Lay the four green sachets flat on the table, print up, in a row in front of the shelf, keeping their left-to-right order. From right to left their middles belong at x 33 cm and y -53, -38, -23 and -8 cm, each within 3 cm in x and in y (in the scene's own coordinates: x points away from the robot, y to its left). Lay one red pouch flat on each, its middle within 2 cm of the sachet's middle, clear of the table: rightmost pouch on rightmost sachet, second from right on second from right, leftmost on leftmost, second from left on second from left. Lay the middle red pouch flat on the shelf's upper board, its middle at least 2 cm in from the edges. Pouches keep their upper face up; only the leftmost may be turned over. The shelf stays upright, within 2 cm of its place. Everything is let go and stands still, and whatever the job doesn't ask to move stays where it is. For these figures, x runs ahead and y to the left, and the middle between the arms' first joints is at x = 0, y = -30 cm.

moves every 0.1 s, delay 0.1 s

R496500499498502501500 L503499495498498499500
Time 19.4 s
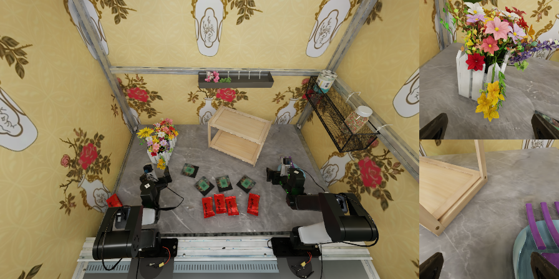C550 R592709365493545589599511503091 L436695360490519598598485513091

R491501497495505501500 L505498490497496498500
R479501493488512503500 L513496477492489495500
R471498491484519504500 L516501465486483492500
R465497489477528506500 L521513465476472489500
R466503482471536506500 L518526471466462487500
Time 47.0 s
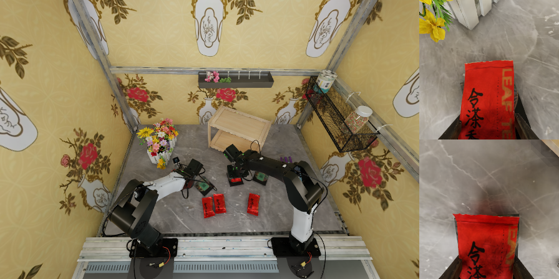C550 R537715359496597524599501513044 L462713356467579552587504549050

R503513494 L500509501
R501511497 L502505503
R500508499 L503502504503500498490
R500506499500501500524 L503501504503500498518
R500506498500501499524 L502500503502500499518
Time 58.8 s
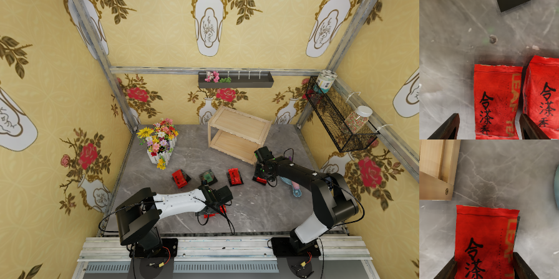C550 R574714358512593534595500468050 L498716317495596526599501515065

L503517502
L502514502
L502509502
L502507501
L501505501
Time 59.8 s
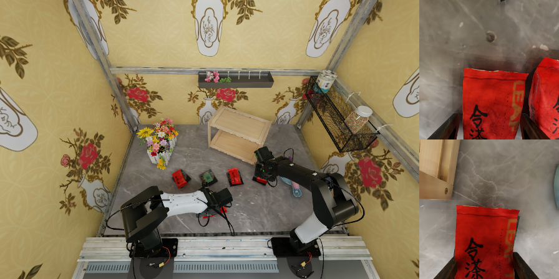C550 R574714358512593534595500468050 L499721317495596526599501516065

hold
hold
hold
R500504500 L500500501500500500471
R500507499 L500500500500500500471
R500510499 L500500500500500500485
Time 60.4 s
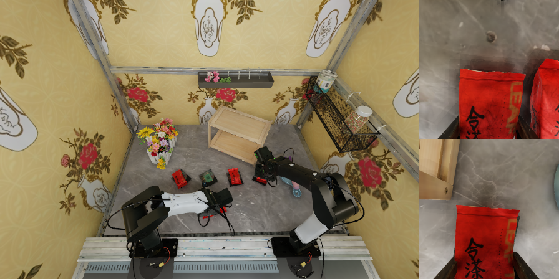C550 R574715358512593534595499468050 L499722317494596526599501516049

R500511499 L500500500500500500488
R501511498 L500493501500500500488
R501510497 L500486501500500500488
R501508497500500500518 L500475517
R501507497500500500518 L502464533
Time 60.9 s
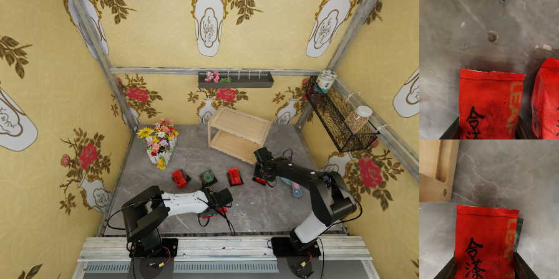C550 R574716359512593535595500468052 L498721317494596526599502516049

R501506496500500500513 L502468559
R502505495 L499480573
R501498494 L497495572497505503490
R501490494 L499500566496507502490
R495474483502498499500 L503499552497508500490
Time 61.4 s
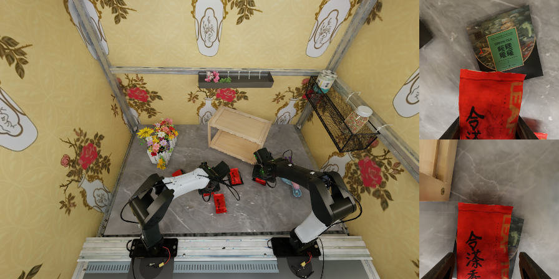C550 R574717358512593534595500468066 L499713343492596527598502521049

R489459472505496499500 L504497544498507498490
R476453454510492499500 L504499528498506498490
R468460438511490498500 L504502517498505498490
R460480430510489496500 L503501507498504498490
R456491435510491495500 L504499504498503498490
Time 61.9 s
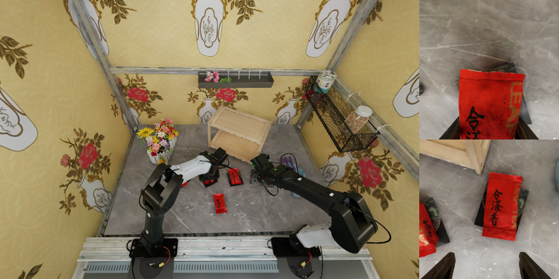C550 R563703344506589545598503481066 L499715357492596527598504517049

R452498443512493495506 L504496504499502497490
R451498450514495497506 L504495505499501497490
R448500458516496499506 L503496504499501497490
R444500465517497500500 L503496504499501497490
R440499480517497503500 L502497502
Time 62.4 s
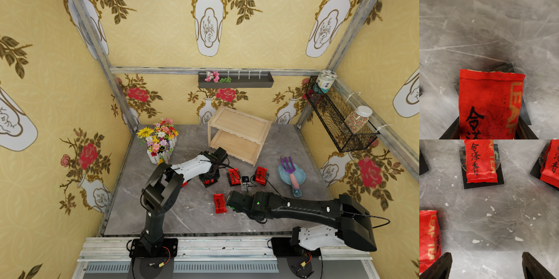C550 R539704320500583556600497504073 L499715358492596526599504515049

R440499490517498505500 L502498501
R452504500514499505500
R461509504512499505500
R476508504509499505500
R485506504507500504500
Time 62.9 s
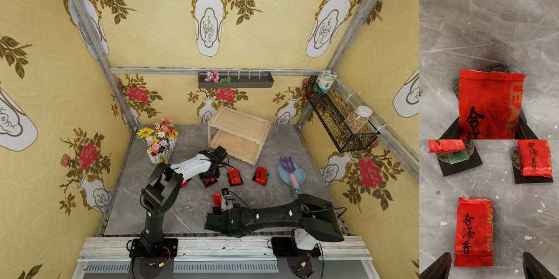C550 R519710315495575566599497511074 L500714358494597525599502515049

R491499503505500504500
R496498502504500502500
R499497501504500501500
R501498501503500500500
R502498501503500499500
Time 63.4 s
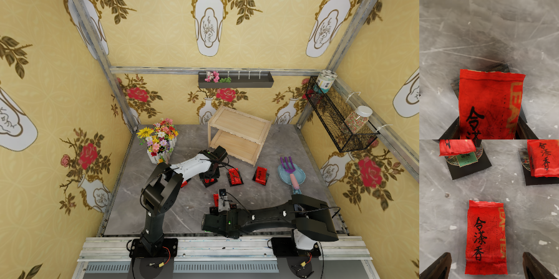C550 R515711316492573568599500510074 L500714358494597525599502514049

R502498500503500499500
R502499500503500499500
R502500500
R502500500
R502501500
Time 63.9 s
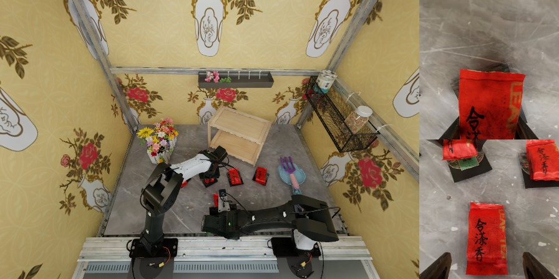C550 R515710316492571570599500511074 L500714358494597525599502514049

R502501500
R502502499
R501502499
hold
hold
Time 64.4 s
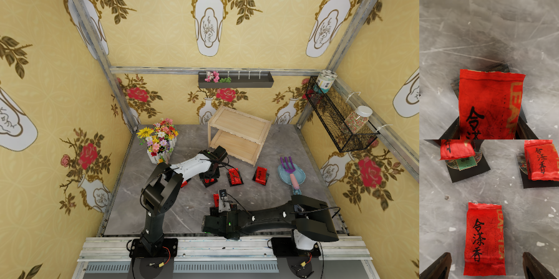C550 R516711316493571570599499510074 L500714358494597525599502514049

hold
R498502506 L499504499
R495504513499499500500 L499508498
R494509516 L499510498
R493512518499498501500 L498513497
R493517511499497501500 L498512496
R494520504499496501500 L498510496
R494520501498497501500 L498508497500500500519
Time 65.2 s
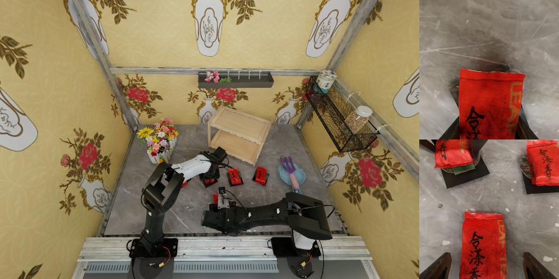C550 R516716321494570571599499510074 L500716358495597525599502514049

R494518500498497501500 L498506497500500500519
R493513500498498502500 L498505497500500501514
R494510500498498502500 L498503497
R495507500498498502500 L498496497
R495505500498498502500 L497489496
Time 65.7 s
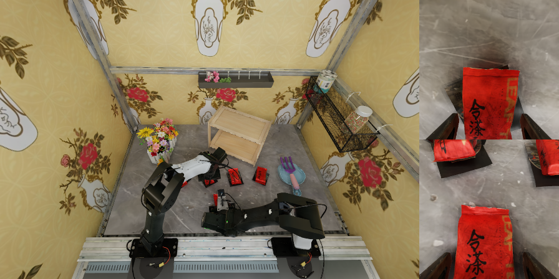C550 R515721321493570571599499511074 L500717358495597526599501514067

R496504500498498501500 L488471493
R496503500498498501500 L481453491501501500500
R497503500498498500469 L461442484504503499500
R498503500497498500469 L445439477506505498500
R499502500498499500483 L429459467505507500500
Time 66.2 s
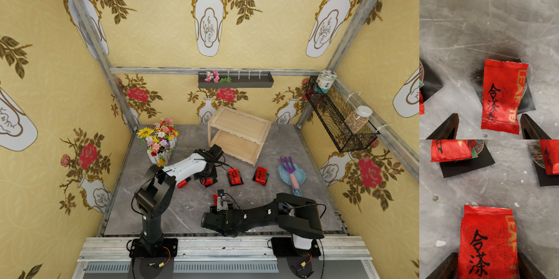C550 R514721321492570571599500512051 L490704355495596528599501515067

R499502500498499500493 L423481461503509502500
R500495500498499500493 L430496462502511502500
R501489500498500500493 L440500467502512501500
R504473506 L456498476504512499500
R506456512499499500490 L467498483504512498500
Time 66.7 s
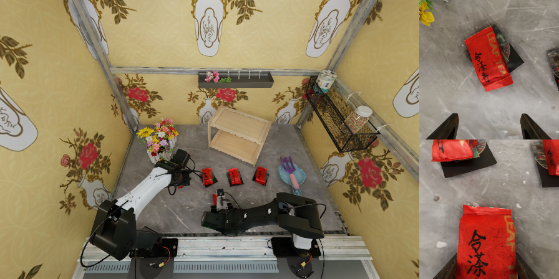C550 R514721322492571570599499513051 L461699342493595530599504512067

R510435523 L482500489504511498500
R510420531501497503490 L491502494503510498500
R513416537501496502490 L500502498503508498500
R518419539501495500490 L503500500503506498500
R520425538501494498490 L505498501503504497500
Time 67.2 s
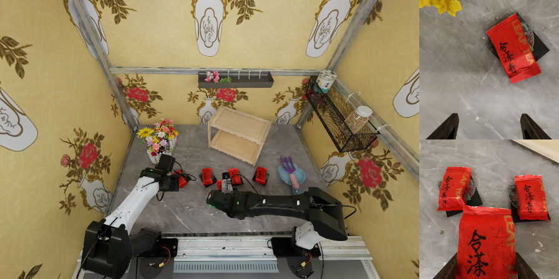C550 R519699333490571569599502512051 L452701338495595531600504505067

R521427537500493497490 L505497501503503497500
R522428538500492497490 L505497501503503497500
R522427540500491498490 L505497501503502497500
R525431543501491499490 L504497501502502498500
R526436544501490499490 L502498500
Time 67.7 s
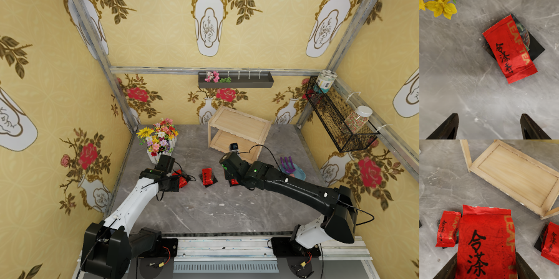C550 R528673353490572569599501514051 L453700338497594533600502503067

R528447550500490499490 L501500500
R527459554499489499490
R526476559498489498490
R525486561498488498490
R523491561500488499490
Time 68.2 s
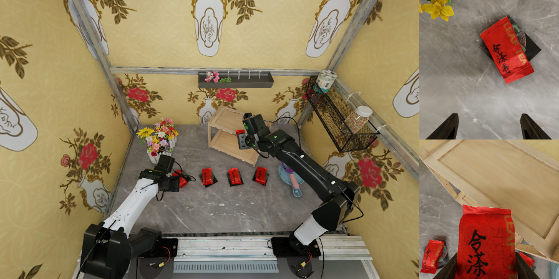C550 R544657378487572568598501518051 L453700338498594533600501501067

R522492561501488501490
R518495555502488501490
R515496550503489502490
R509501537503490502490
R504504527503492502490
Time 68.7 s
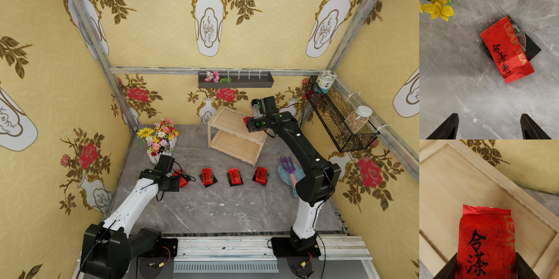C550 R557660403483574565597500525051 L453700338498594533600501501067

R498502516503494502490
R494496511505495502490
R493489509507497503490
R494486508507498503490
R495487506505499502490
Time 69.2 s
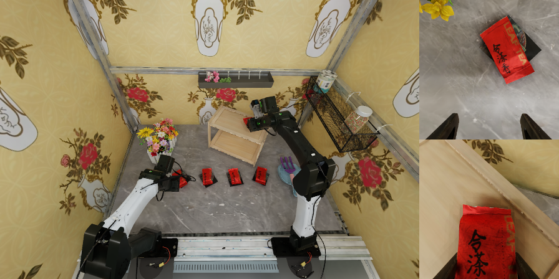C550 R559665407480575563595500530051 L453700338498594533600501501067

R496486505505499502490
R496486505505499502490
R496486505505499502490
R497487504505499502490
R497488503504499502490
R498489502503500502490
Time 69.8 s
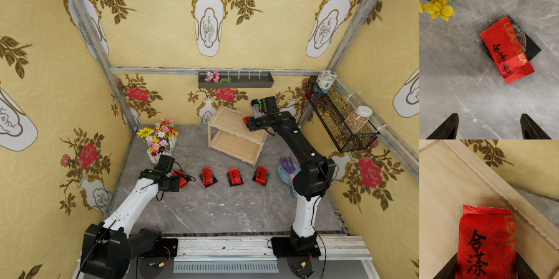C550 R558665408479574564595501531051 L453700338498594533600501501067

R499491501
R500493500
R500497499
R501499498
R501499498
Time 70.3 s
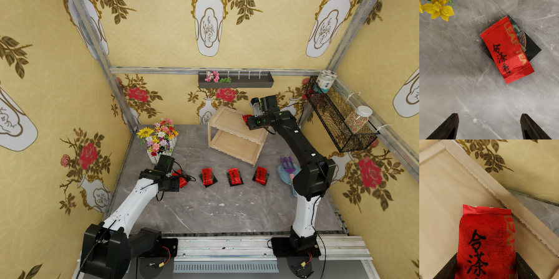C550 R557663409478572566595501531051 L453700338498594533600501501067

hold
R501499498
hold
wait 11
R500504500
R500508499
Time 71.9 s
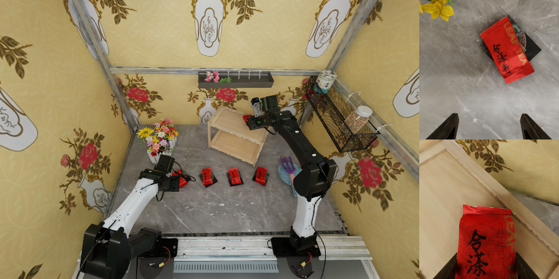C550 R558662408478572566595501531051 L453700338498594533600501501067

R500509499
R500507500
R499501502
R499498503503500500490
R499496503503500500517
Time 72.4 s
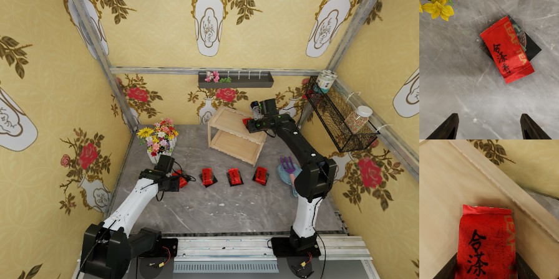C550 R558667407478574564595501531051 L453700338498594533600501501067

R499496502503500500517
R499495502502500500512
R500494501
R499489501
R499482501
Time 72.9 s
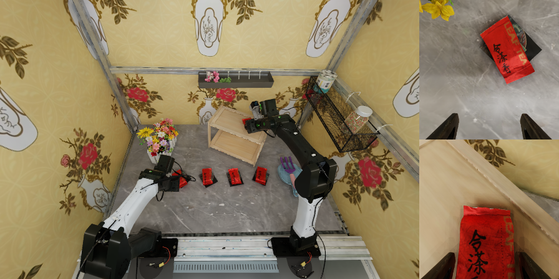C550 R558667407478573565595501531066 L453700338498594533600502501067

R501465498
R502453494
R506461479
R510482465494500498500
R513511457490500497500
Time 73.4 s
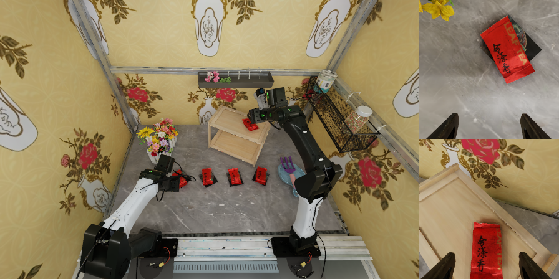C550 R558647405476566571595501531066 L453700338498594533600502501067

R513513456492500497500
R509509469496500498500
R505505483
R501504496
R500507502
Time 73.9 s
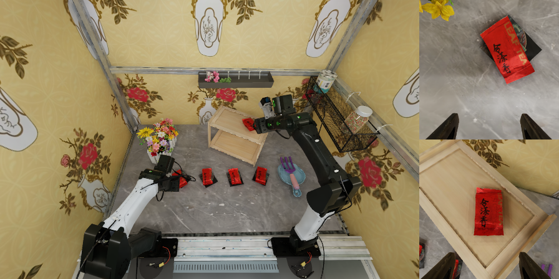C550 R562649391478572566595501531066 L453700338498594533600502501067

R499504504
R499503504
R499504503
R499504503
R499504503
R499504503
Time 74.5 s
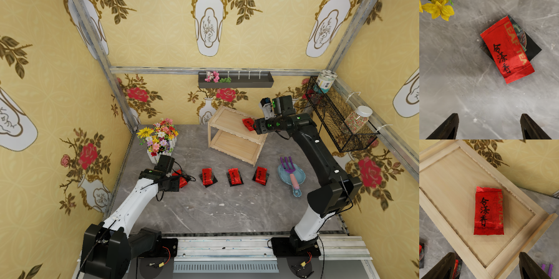C550 R562649391478572566595501531066 L453700338498594533600502501067

R499504502
R499504502
R499504502
R499504502
R499504502
R499503501
R499502501
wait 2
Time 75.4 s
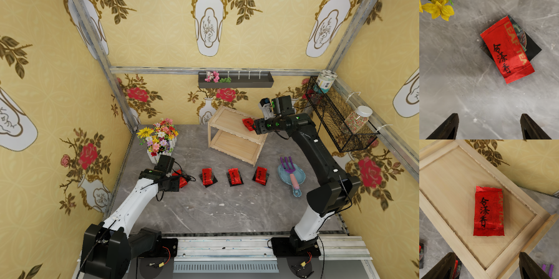C550 R562650391478572566595501531066 L453700338498594533600502501067

hold
hold
hold
hold
hold
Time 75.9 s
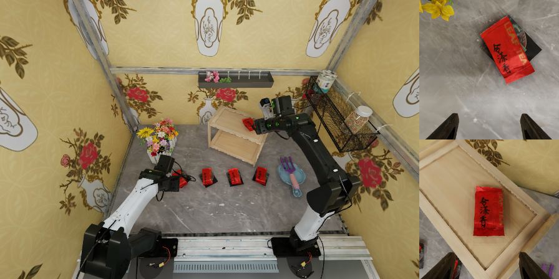C550 R562650391478572566595501531066 L453700338498594533600502501067

hold
hold
hold
hold
hold
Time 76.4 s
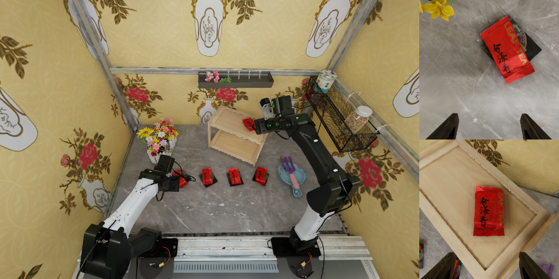C550 R562651392478572566595501531066 L453700338498594533600502501067

done
